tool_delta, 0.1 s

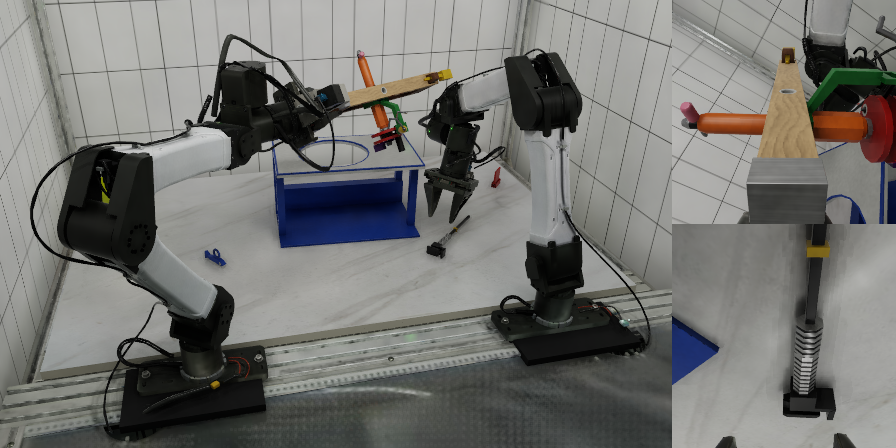R 225 617 1142, -20 96 -21, 84 6 -54, 43. L -7 336 1018, 76 1 65, 34 85 -41, 24. Camera 685, 0 49 87, 100 0 0

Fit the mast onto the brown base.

R501506505495499502501 L506489503503501503476
